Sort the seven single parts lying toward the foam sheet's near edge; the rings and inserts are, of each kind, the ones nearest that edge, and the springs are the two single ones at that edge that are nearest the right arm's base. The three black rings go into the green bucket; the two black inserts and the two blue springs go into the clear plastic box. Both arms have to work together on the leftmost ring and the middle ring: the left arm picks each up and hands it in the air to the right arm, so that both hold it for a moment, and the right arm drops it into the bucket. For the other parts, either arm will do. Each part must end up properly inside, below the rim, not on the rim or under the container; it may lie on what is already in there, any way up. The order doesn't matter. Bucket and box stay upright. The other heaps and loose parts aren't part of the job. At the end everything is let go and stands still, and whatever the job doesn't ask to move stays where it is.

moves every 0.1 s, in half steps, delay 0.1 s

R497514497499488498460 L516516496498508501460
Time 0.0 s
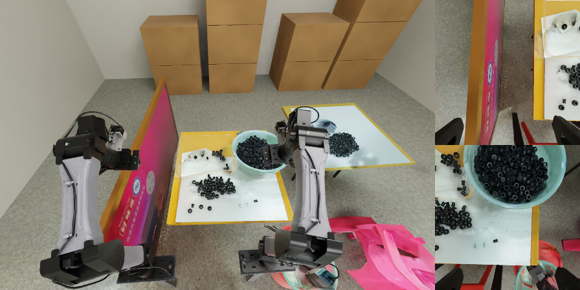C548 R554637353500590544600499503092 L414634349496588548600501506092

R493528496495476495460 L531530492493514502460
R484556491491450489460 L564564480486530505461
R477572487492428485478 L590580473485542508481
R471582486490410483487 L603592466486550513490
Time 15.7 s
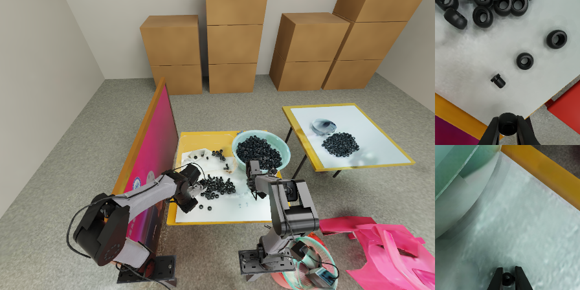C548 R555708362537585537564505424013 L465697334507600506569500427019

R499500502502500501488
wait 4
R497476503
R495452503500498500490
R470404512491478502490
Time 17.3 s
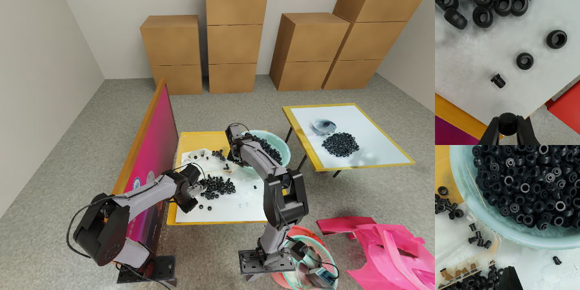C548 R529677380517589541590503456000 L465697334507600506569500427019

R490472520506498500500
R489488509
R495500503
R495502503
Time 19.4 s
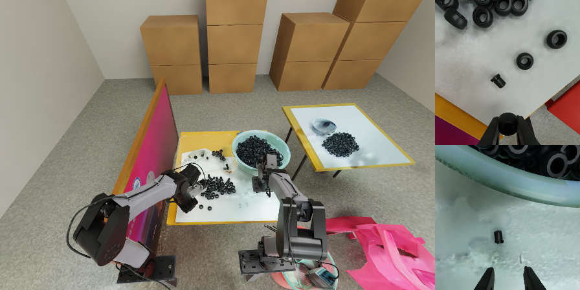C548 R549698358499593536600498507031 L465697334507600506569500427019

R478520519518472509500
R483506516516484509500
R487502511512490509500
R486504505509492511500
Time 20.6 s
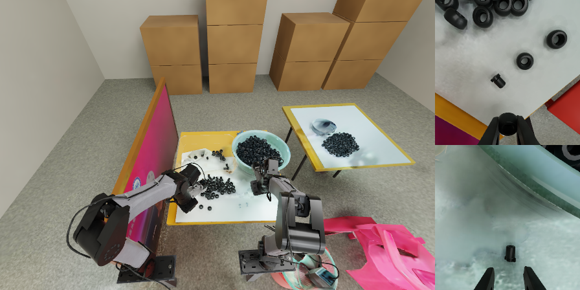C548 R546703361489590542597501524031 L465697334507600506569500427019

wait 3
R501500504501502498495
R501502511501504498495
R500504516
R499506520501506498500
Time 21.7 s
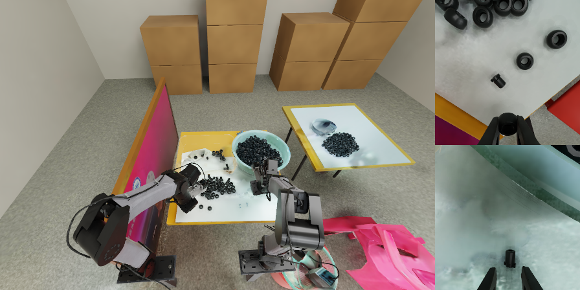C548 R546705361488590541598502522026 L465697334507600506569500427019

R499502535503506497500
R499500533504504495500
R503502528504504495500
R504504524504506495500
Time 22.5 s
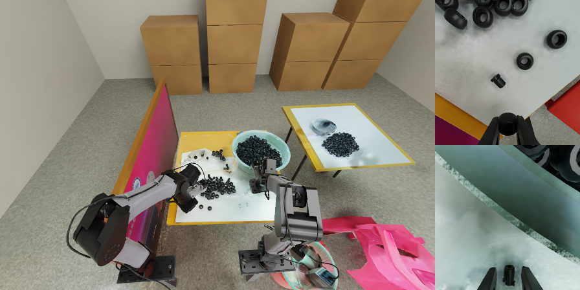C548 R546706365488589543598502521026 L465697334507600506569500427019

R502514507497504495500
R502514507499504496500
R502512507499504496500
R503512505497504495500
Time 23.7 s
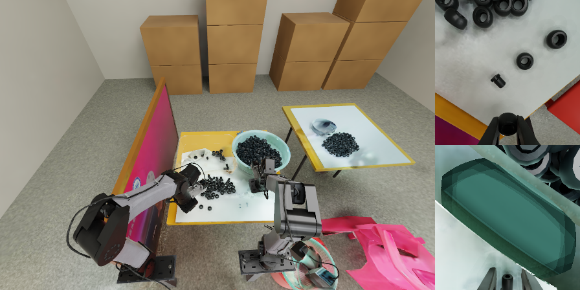C548 R546708366490589544598501520026 L465697334507600506569500427019

hold
hold
R501502498498500499495
R501502498498500499495
R501502498498500499495
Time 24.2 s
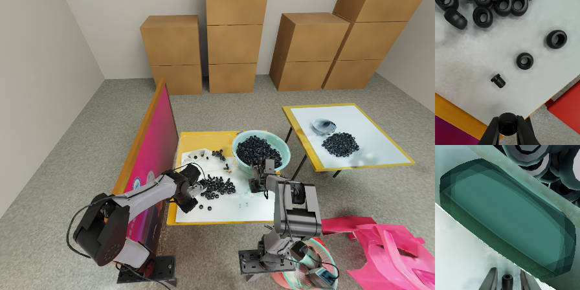C548 R546708366490589544598501520023 L465697334507600506569500427019

R502502499498500499495
R501502498498500499495
R501502496498500499495
R501502496498500499495
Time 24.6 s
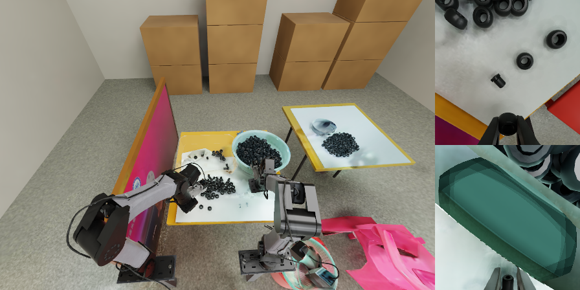C548 R546708366490589544598501520017 L465697334507600506569500427019

R501502498498500499495
R501502496498500499495
R501502498498500499495
R501502498498500499495
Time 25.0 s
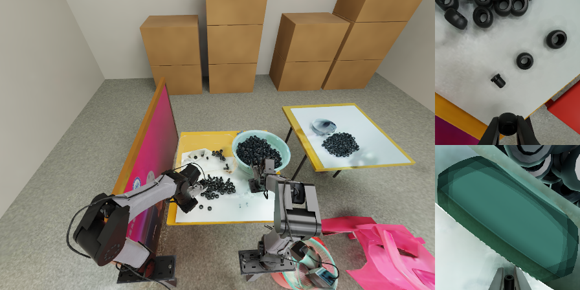C548 R546708366490589544598501520011 L465697334507600506569500427019

R501502498498500499495
R501502498498500499495
R501500498498500499508
R501500498
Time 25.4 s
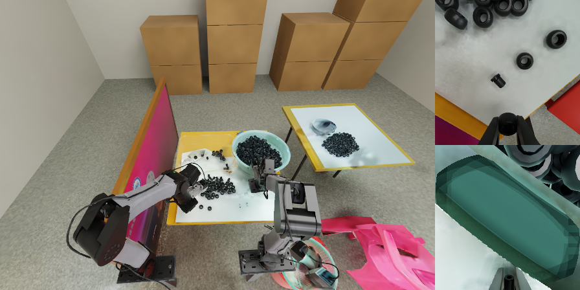C548 R546708366490589544598501520011 L465697334507600506569500427018

hold
hold
R501498496
R501494496
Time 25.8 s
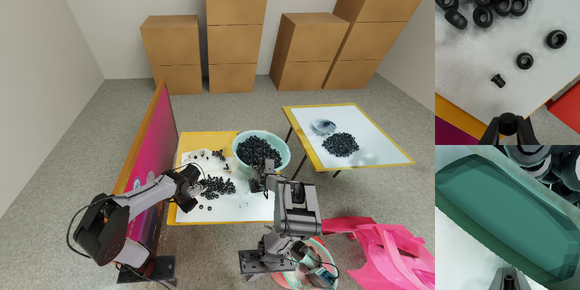C548 R546708366490590543598501520011 L465697334507600506569500427018

R503490497
R503484497
R501482496
R501478496
R499480498
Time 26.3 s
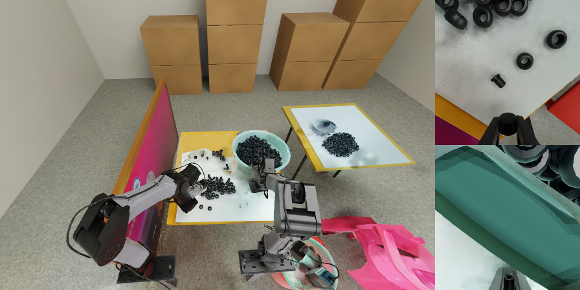C548 R546708366491590542598501520011 L465697334507600506569500427018

R498480499
R498480499
R498480501
R498480501506500502500
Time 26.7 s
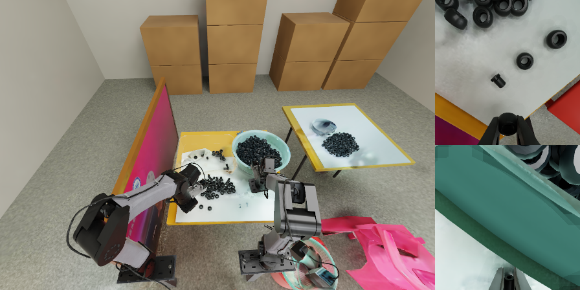C548 R546708365491591541598501519011 L465697334507600506569500427018

R497480503506498502500
R497482510508498502500
R497486512508498502500
R497490512508498502500
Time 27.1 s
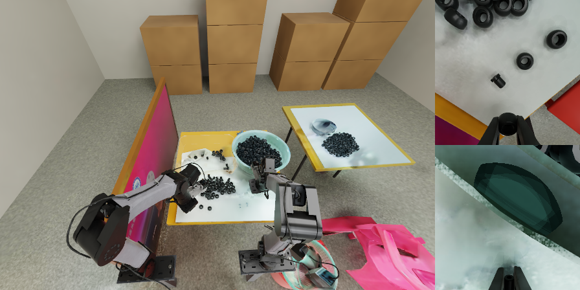C548 R546707364491591540598501519011 L465697334507600506569500427018

R497492512506500502500
R497492510506500502500
R497494510506500502500
R499494510
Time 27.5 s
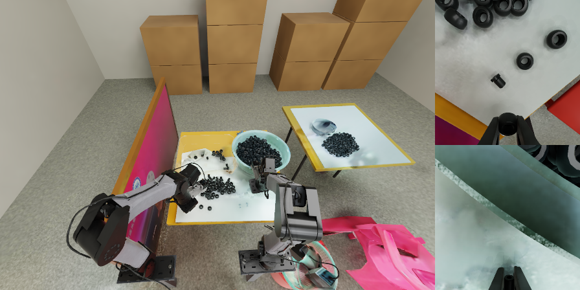C548 R546706364491591541598501519011 L465697334507600506569500427018

R498496508
R498498506
hold
hold
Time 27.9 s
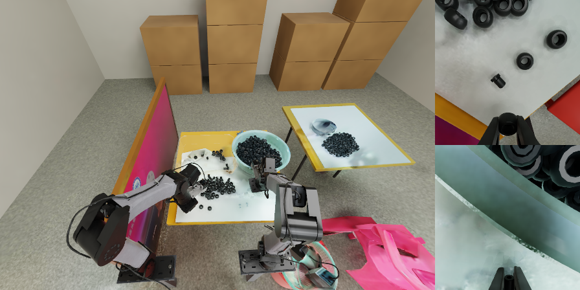C548 R546706365492590543598500519011 L465697334507600506569500427018

R496502499
R496502499
hold
hold
hold
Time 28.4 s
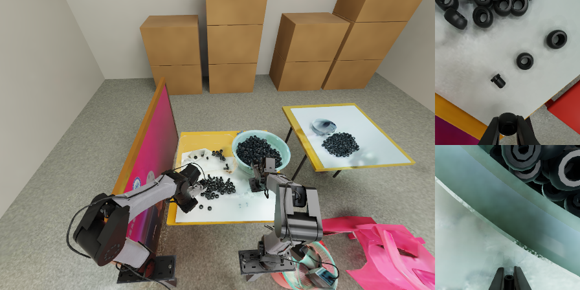C548 R546706366491590543598500520011 L465697334507600506569500427018

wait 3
R501478498
R501454498
R498398499494500498500
R495350503488500497500
R479328502480500497500
R459338489470500496500
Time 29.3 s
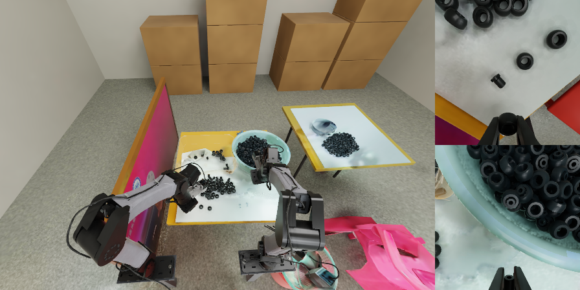C548 R546688371491588547598500520011 L465697334507600506569500427018

R423390485458500493500
R398438493451504491500
R376502507447506488500
R373534517448512484500
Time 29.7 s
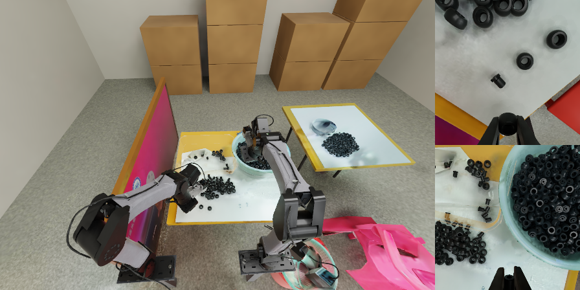C548 R529662378486590542596502526011 L465697334507600506569500427018

R377558526455514482500
R382568538462516481500
R390592538466514480500
R396608538468512481500
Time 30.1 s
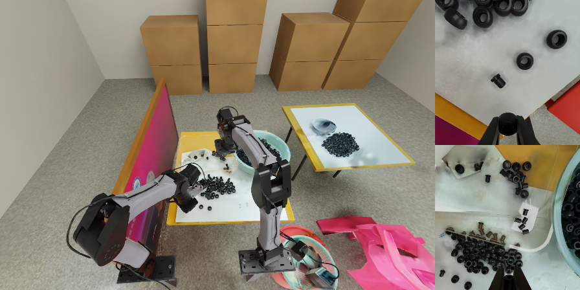C548 R503667387488596526596505526011 L465697334507600506569500427018

R413636530470510479500
R427652524472510480500
R458660509479508480500
R479656502484508481500
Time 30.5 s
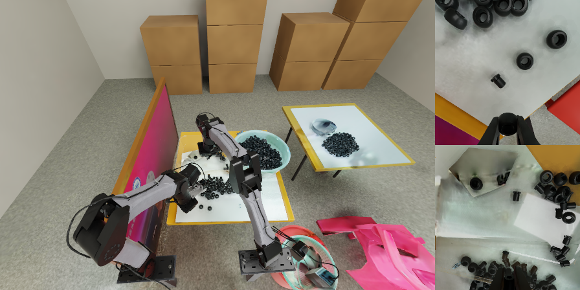C548 R485686395490598515597506524011 L465697334507600506569500427018

R498620499492506485500
R505596504497504487500
R510570503499502487500
R511554499499502487500
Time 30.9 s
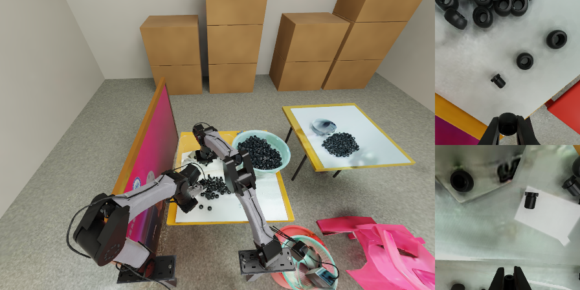C548 R482700395492599511598505522011 L465697334507600506569500427018

R513544497497502487500
R514538494495502486500
R517536492496500484500
R517536490494500484500
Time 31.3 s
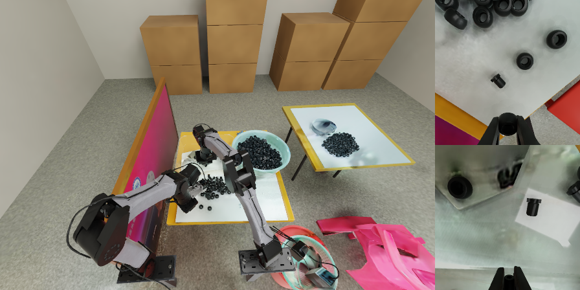C548 R482702396492599513598505521011 L465697334507600506569500427018

R515536490494500486500
R511530489492500490500
R506516491496500493500
R504502495
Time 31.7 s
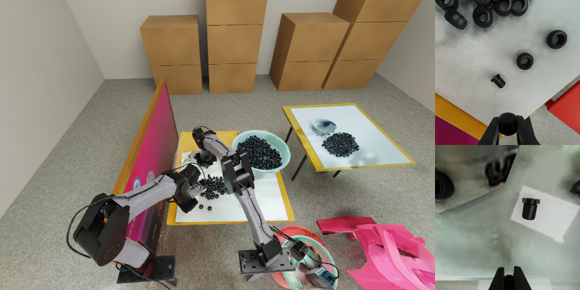C548 R483706396497599511598501521011 L465697334507600506569500427018

R504496495
R502498494
R504496495
R502498494
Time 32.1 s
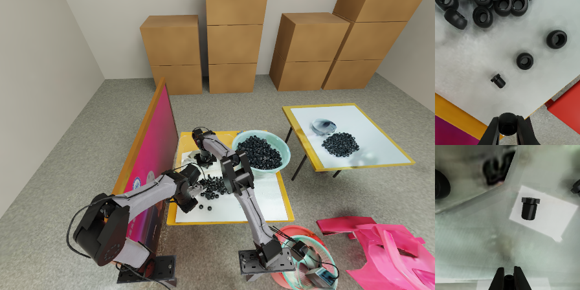C548 R483706395498599511598499521011 L465697334507600506569500427018

R501498496
R501496498
hold
hold
